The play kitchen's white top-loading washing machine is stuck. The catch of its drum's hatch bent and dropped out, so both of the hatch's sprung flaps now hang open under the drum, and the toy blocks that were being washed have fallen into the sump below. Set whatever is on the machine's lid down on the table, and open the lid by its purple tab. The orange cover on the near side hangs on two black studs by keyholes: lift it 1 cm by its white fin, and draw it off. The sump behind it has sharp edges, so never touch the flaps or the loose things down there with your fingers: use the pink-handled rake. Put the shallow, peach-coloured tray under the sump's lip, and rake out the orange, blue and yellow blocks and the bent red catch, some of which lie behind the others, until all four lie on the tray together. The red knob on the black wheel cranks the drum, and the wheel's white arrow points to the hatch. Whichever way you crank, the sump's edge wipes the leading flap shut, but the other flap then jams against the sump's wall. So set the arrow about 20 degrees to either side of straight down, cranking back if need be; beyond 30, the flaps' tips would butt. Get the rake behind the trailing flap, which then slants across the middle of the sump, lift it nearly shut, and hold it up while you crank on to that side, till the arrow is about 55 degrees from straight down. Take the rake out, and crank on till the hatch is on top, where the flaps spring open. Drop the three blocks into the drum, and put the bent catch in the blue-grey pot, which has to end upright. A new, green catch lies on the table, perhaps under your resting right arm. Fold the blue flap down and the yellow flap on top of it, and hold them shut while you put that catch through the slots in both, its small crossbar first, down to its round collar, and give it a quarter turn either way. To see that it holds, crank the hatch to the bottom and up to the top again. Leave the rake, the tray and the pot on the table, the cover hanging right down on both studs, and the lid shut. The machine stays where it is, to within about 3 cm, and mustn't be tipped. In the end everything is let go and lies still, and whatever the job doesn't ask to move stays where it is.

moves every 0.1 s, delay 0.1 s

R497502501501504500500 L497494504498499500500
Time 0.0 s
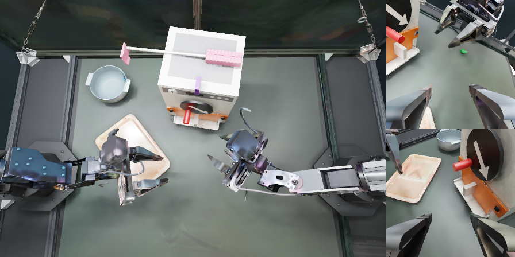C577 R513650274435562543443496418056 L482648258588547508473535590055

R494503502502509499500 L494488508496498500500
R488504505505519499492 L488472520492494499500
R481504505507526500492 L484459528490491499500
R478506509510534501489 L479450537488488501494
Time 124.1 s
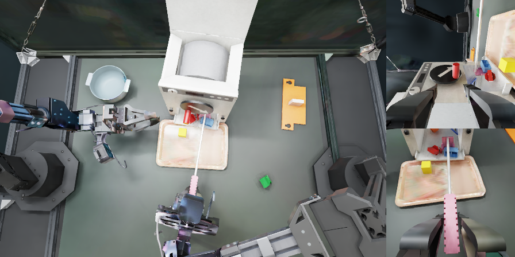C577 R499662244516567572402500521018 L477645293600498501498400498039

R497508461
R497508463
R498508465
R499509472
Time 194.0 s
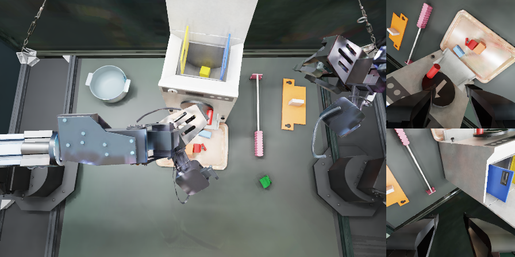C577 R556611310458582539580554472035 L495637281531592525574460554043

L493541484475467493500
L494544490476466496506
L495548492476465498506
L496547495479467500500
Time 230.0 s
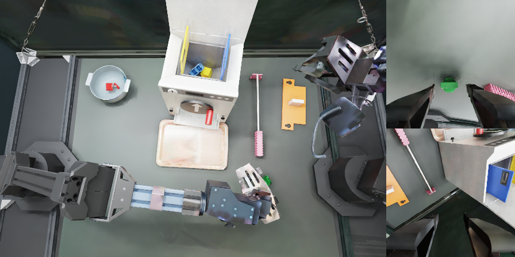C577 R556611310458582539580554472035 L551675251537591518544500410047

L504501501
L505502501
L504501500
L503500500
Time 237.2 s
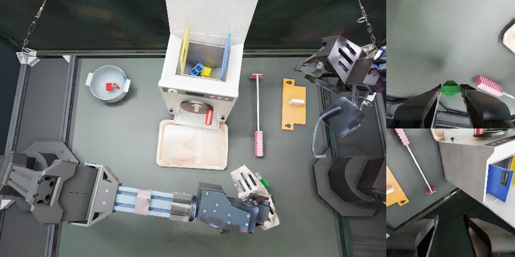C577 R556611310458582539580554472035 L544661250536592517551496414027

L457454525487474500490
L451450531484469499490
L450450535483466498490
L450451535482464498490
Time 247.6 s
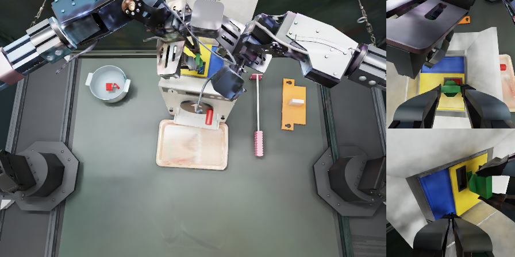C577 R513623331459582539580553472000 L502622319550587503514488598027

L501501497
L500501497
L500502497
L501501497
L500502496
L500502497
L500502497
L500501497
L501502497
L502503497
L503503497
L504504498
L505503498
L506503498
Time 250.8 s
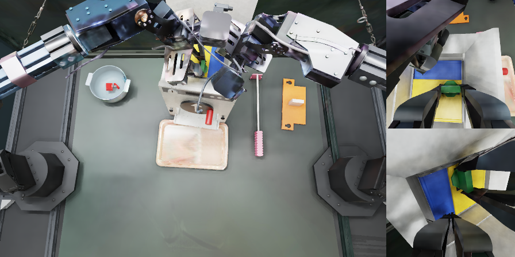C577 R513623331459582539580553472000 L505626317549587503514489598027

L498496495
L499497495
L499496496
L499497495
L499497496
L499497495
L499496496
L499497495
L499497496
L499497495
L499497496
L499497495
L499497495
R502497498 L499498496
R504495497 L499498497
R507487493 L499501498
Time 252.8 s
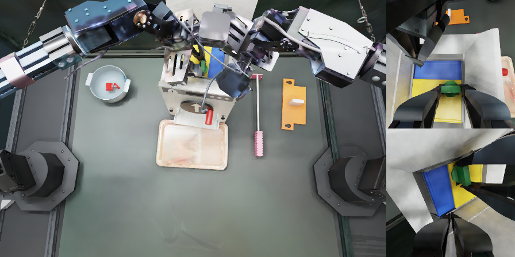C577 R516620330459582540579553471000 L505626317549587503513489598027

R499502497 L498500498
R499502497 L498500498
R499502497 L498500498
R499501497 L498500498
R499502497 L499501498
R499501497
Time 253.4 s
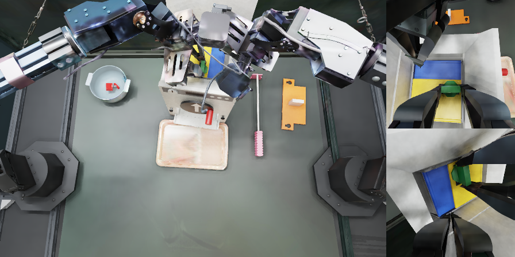C577 R516620330459582539580553471000 L505626317550587503514489598027

R499500497
R499502497
R499500497
R499501497
R499501497
R499502497 L500500501
R499502497
R499501497
R499502497
R499501497
R499501497
R499500498
hold
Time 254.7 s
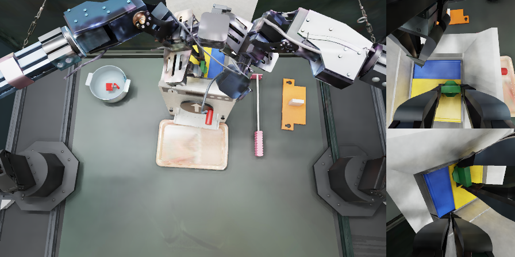C577 R515620329459582539580553472000 L505626317549587503514489598027

hold
hold
hold
R500500501
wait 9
R501498500499500503500
R503496501497500505500
R506491501494499512500
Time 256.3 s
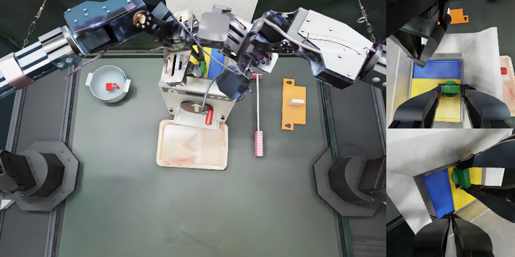C577 R515619328456582537579555472000 L505626316549587503514489598027

R509487502492499517500
R516483501491500519500
R522483497490501519500
R531483488491502514514
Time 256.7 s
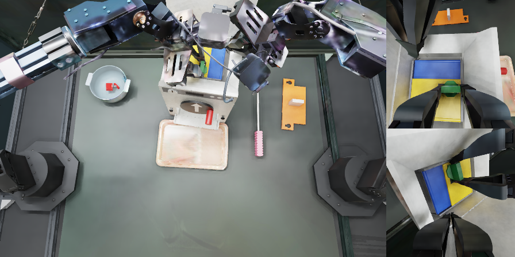C577 R520615329440575528567567468000 L505626317549587503514489598027

R539481480492504510506
R546479467492508505500 L500502501
R550479460491511503500 L500503501
R553488458489517499509 L500505502
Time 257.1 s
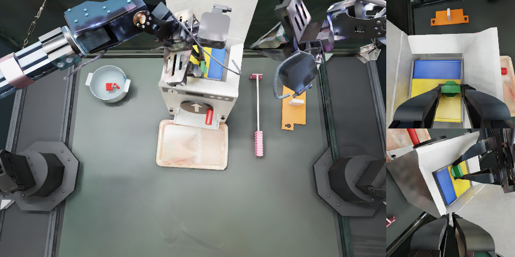C577 R535605319435570528557570456003 L505626317549587503514489598027

R555497456486521496509 L500505502
R554518465483526491512 L499506501
R554533475482529487508 L499507502
R549552489481531480509 L498507501
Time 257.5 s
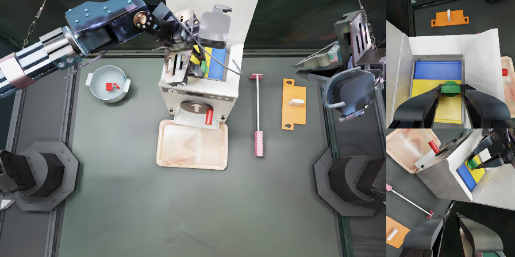C577 R555607305449580532541555428017 L506626317550586503514488598027

R544562498481531476506 L498507501
R537571507482530472508 L498507501
R533575512482529469505 L497507501
R530576517483529466506 L497507501
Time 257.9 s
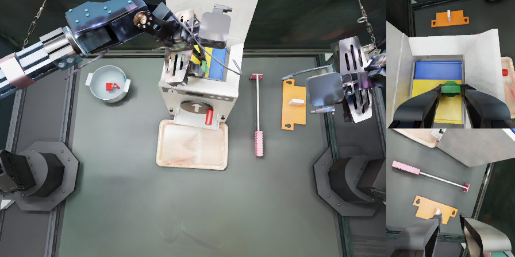C577 R568628306485596525521527406026 L506626317550586503514488598027

R529576519484527465500 L497506502
R525571519486523467505 L498507501
R522563519488521469500 L498507501
R515546516491515477500 L497508501
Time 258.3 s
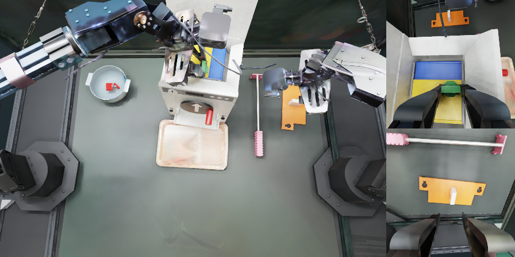C577 R577653312529596504496505400032 L506626317550586503514488598027

R511532512494510484500 L497507502
R506517508497505491500 L497508501
R504507504499502496500 L497506502
R502502502 L498507501
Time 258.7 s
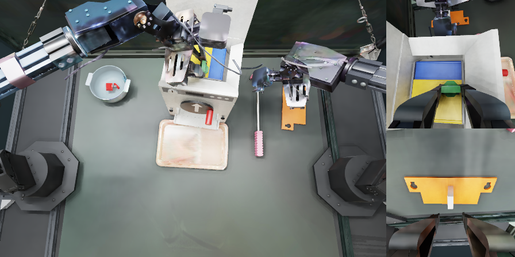C577 R579660314541591496488501401032 L506626317550586503514488598027

R502501502 L497507502
R502501502 L497506502
R502501502 L498507501
L498507501
L497506502
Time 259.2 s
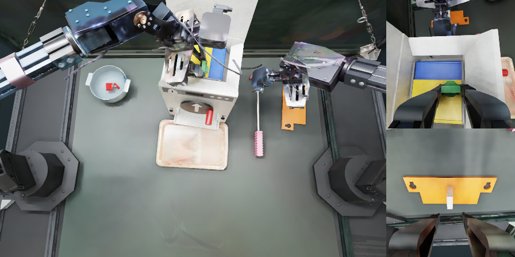C577 R579661314542591496488501401032 L506626317550586503514488598027

L497507501
L498506501
L497506501
L497506501
L497507502
L497506501
L497506501
L498506502499496501490
L498506502498493501490
L497507503496486502490
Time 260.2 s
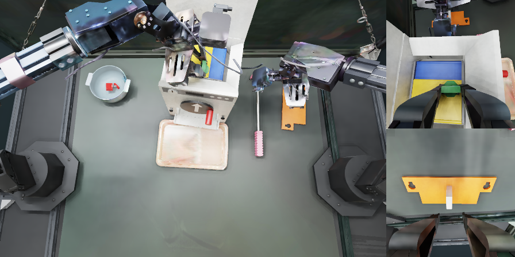C577 R579661315542591496488501401032 L506626317551586504511489599027

L497506503495481503490
L497506503496476503490
L497505502497473502490
L496506501499472502490
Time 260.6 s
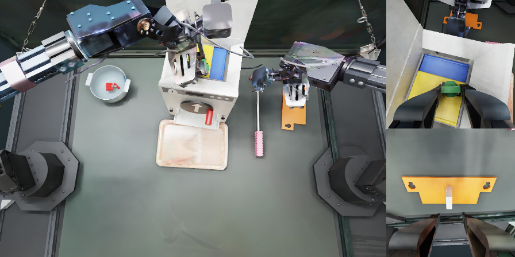C577 R579661315542591496488501401032 L507626318548587513481496598027

L496505502500472502490
L496505501501472502490
L496505500502472502490
L495505500502472502490
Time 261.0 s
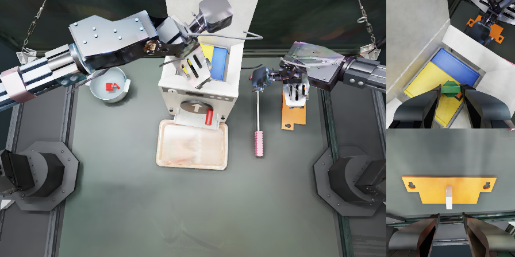C577 R579661315542591496488501401032 L507626320541586530446497584027

L495505499502472503490
L496504499501472503490
L496504500501471503490
L496505499501471503490
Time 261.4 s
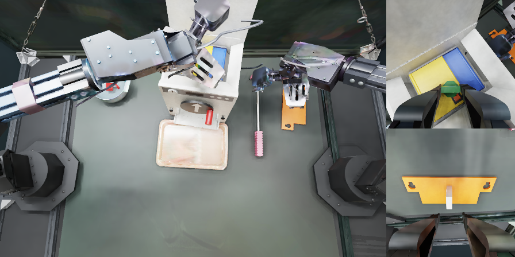C577 R579661315542591496488501401032 L506626321527586543419497558027

L496504499501471503490
L495503499501473503490
L495504499501475503490
L495504499501481503490
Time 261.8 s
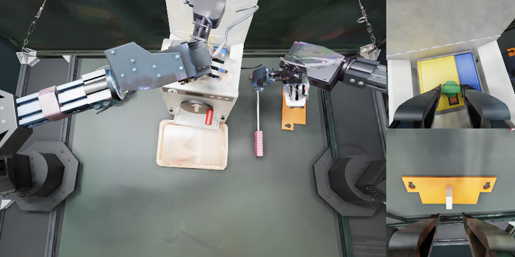C577 R579661315542591496488501401032 L506626321511586550404497527027

L495504499500487503490
L496504499500493502490
L496504499500496502490
L496504499500498502490
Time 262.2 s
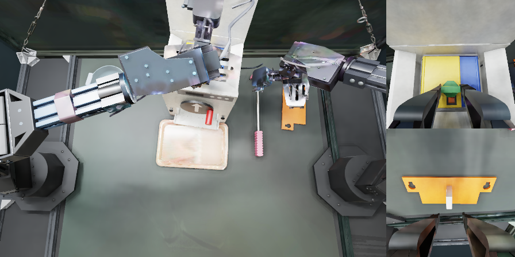C577 R579661315542591496488501401032 L506626321506585552401497517027

L496503499
L496504498499499503490
L496504499
L496504499
L496504499
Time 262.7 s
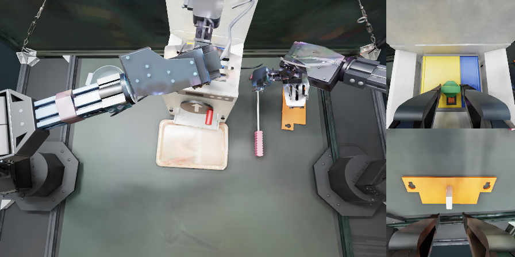C577 R579661315542591496488501401032 L506626321506585552401497516027

L496505498
L496504498
L496504499
L496504499
L496504498
L496504499
L496504499500499502514
L496504499500499502512
L496504499499499502509
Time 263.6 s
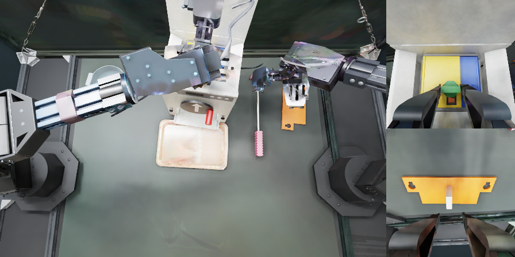C577 R579661315542591496488501401032 L506627321505586551401496516037

L496500500
L497500500
L497500498
L496497498
L496494497
L495484491
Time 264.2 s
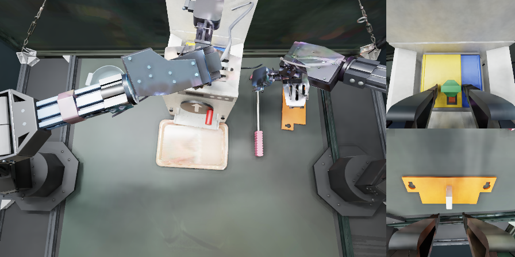C577 R579661315542591496488501401032 L505628321504586551401495516037

L493475486
L491468479502504499500
L488463474503507499500
L485464474504514498500
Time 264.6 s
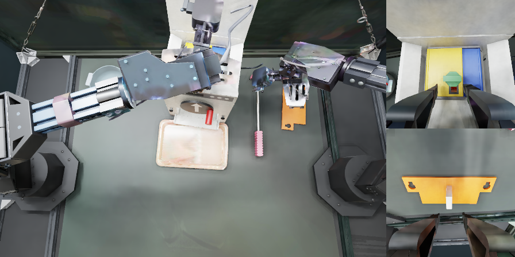C577 R579661315542591496488501401032 L503622315504586550402493519037

L483471476505519499500
L483477480506523498500
L483482482507526498500
L485485483508527497500
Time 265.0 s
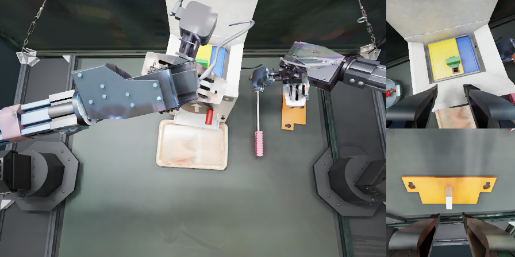C577 R579661315542591496488501401032 L498617307518584552411492544037

L485486483508527496500
L486488484509527496500
L486489484510527496500
L488490484511526495500
